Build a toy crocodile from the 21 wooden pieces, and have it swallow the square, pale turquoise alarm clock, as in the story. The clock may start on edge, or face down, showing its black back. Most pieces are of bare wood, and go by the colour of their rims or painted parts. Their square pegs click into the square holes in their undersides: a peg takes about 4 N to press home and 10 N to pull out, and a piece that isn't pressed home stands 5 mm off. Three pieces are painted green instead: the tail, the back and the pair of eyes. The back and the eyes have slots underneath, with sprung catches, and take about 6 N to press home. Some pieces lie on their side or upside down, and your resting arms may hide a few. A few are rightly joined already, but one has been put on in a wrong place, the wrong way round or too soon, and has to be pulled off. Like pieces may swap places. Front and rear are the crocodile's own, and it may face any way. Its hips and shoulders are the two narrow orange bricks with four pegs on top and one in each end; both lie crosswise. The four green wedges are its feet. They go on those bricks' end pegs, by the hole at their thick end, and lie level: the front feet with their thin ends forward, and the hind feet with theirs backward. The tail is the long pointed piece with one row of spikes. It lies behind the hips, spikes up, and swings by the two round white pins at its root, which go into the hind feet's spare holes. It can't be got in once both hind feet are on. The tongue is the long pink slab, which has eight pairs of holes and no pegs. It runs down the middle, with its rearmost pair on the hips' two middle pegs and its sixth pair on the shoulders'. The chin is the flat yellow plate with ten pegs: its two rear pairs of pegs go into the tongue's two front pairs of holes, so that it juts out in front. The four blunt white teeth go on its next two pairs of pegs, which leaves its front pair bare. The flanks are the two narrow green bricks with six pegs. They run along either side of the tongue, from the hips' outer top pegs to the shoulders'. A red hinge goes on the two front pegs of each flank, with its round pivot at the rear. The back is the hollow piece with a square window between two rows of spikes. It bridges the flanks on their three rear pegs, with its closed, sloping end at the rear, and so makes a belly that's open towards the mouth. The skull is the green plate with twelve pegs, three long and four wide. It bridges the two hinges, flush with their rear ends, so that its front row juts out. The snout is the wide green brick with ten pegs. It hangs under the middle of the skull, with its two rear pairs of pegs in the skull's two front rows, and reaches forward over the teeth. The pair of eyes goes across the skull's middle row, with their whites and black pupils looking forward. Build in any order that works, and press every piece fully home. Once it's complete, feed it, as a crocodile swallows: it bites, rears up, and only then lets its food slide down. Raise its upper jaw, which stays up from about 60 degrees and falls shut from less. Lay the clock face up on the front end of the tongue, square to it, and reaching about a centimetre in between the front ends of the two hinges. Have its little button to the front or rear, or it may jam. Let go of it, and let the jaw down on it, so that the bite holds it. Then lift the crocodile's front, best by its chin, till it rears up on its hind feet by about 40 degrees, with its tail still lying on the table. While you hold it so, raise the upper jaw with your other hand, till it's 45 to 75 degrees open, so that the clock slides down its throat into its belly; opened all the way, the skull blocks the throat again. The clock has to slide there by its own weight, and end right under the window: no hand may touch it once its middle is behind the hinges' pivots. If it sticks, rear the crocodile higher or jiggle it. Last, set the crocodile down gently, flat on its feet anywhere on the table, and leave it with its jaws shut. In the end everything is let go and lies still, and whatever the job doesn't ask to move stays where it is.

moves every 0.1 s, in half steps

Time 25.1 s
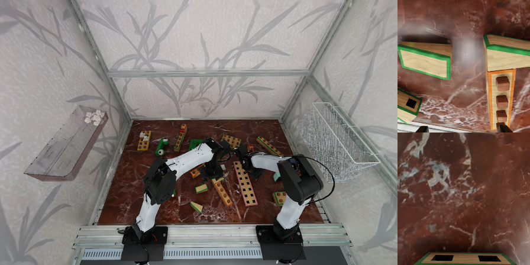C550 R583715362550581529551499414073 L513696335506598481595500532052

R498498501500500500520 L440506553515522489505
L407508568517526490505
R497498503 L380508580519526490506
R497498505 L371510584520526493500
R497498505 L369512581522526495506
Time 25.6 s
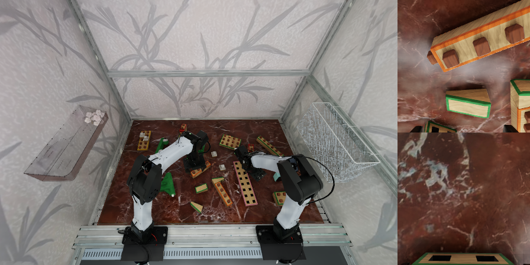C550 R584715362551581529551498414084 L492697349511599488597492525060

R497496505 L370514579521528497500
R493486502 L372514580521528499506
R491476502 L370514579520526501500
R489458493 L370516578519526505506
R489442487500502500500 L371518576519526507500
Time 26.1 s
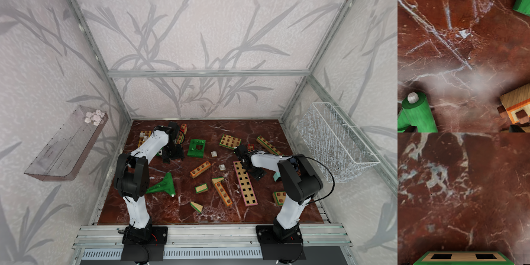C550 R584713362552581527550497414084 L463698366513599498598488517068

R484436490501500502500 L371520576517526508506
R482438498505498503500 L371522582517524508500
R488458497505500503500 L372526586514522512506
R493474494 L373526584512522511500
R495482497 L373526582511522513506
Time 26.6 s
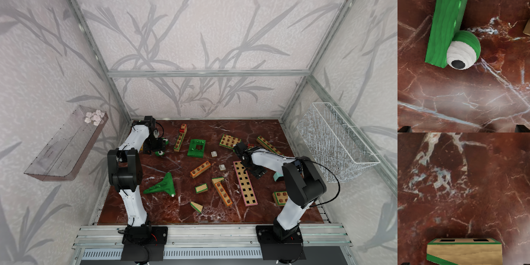C550 R582707361552581527550497413084 L436699381508599507599491510077

R492482500 L372526580509522514500
R491482502505498503500 L374528578509518514505
R493482504505498503500 L378530579507516514500
R495488503 L402540567505512512500
R498494501 L422546557504508509500
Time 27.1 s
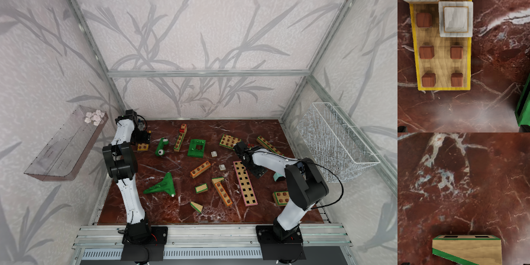C550 R581704361551581529550500414084 L410702397501599515600498505082

L462550530499504506500
L488548518
L500538508
L500530508
L503532505
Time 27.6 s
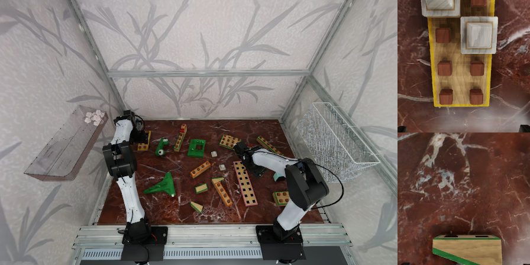C550 R581704361551581529550500414084 L407704400499599515600500505082

L503532503
L503532503
L503532503
L504530501
L502522500
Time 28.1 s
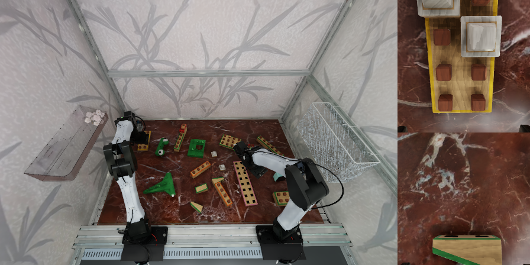C550 R581704361551581529550500414084 L406707400499599515600500504082

L502510500
hold
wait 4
L498506508502500499500
L496514517506500499500
L496530517506500499500
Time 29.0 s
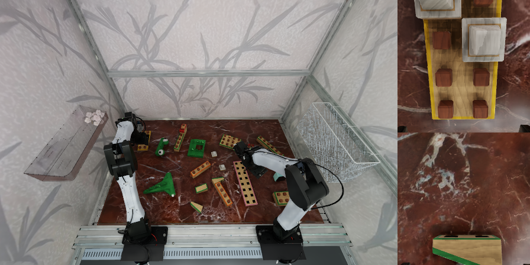C550 R581704361551581529550500414084 L406709401499599515600501504082

L497546514
L499552504
L500552502499500498500
L500540498
L500530498499500498500
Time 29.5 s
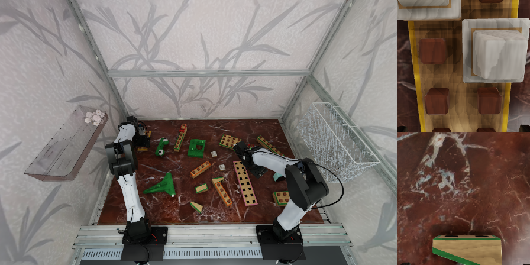C550 R581704361551581529550500414084 L406718401499599515600501504082

L503520497
L502510500
L500508498
L500508498
L501508496
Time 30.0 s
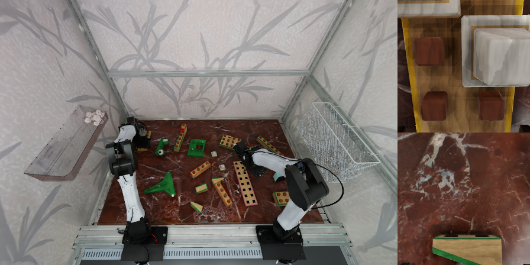C550 R581704361550581529551500414084 L406719401499599515600501504082

L503506497
L503506497
hold
hold
hold
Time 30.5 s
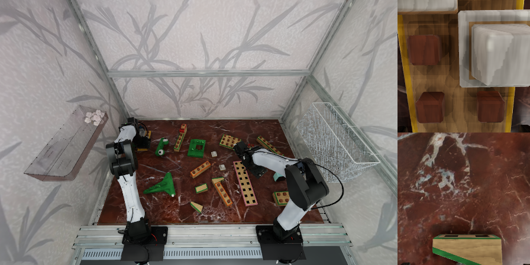C550 R581704361550581529551500414084 L406720401499599514600500504082

L502500500500500500460
L502500500500500500460
L500500500500500500460
L500500500500498500460
L500500500500500500460
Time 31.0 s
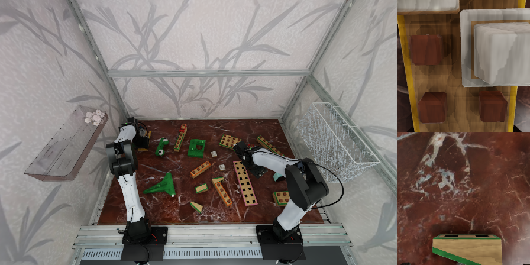C550 R581704361550581529551500414084 L406720401499599515600500504063

L500500500500500500460
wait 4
L500490500
L500480500
L504460493498492500490
L506440485497484497490
L511424472497458497490
L516412459497432497490
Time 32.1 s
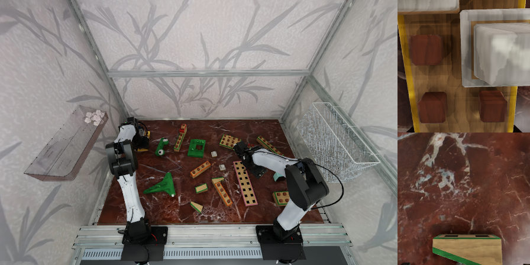C550 R581704361550581529551500414084 L407718398501599511599498513063

L525408446499414498490
L529406441500406500490
L531420440503404503490
L529434439504404507490
L528448435504404509490
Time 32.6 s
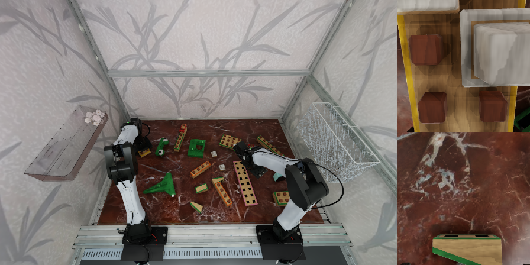C550 R581705361550581529551500414084 L416710384499600503580499561063

L525454438506404510490
L524456442509404513490
L521458446513404515490
L522468450517406516490
L522478452519406517490
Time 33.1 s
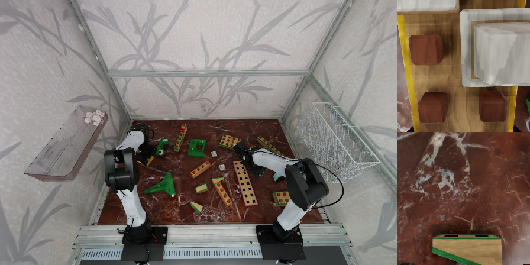C550 R581705361550581529551500414084 L425710371495600500538502592063

L520496453519414517490
L519508455519420517490
L512514466515440516490
L508514475513458515490
L498508493511478513490
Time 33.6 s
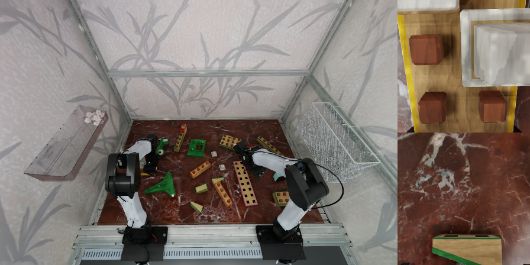C550 R581705361550581529551500414084 L431717361490599498503503600063

L492506500509490513490
L490502500506496510490
L489504493502498507490
L490500491501498506490
L492498490
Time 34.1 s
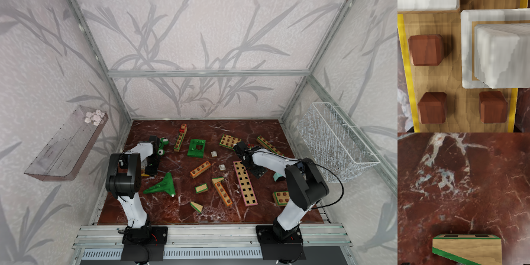C550 R581705361550581529551500414084 L431719360487599500502500600063

L492496490
L492494492
L492494492
L492494492
L492494492
L492494492
L492494492
L492494492
